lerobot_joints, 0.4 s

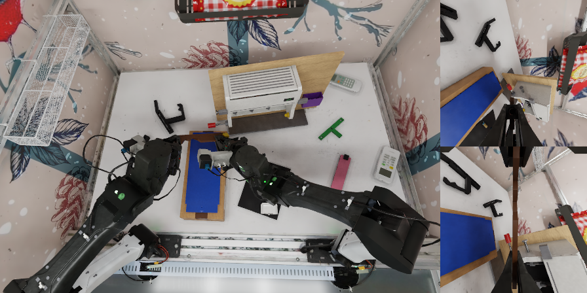R joints 56 94 51 28 15 -56, 309 74 189, 74 62 -26, 50 -24 83, 6. L joints -34 53 50 -32 -23 -95, 280 191 240, 84 -10 -53, 49 -25 83, 16. Camera 0 5 853, 39 8 -92, 3 -100 -8
{"right_j1.pos": 55.8, "right_j2.pos": 94.3, "right_j3.pos": 50.9, "right_j4.pos": 27.7, "right_j5.pos": 15.2, "right_j6.pos": -55.8, "right_grip.pos": 6, "left_j1.pos": -34.3, "left_j2.pos": 52.8, "left_j3.pos": 50.0, "left_j4.pos": -32.4, "left_j5.pos": -22.6, "left_j6.pos": -94.7, "left_grip.pos": 17}

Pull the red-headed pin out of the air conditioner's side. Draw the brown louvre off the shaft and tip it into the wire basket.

{"right_j1.pos": 55.9, "right_j2.pos": 94.3, "right_j3.pos": 50.9, "right_j4.pos": 27.7, "right_j5.pos": 15.2, "right_j6.pos": -55.8, "right_grip.pos": 22, "left_j1.pos": -34.3, "left_j2.pos": 53.0, "left_j3.pos": 50.3, "left_j4.pos": -32.9, "left_j5.pos": -22.7, "left_j6.pos": -94.6, "left_grip.pos": 10}
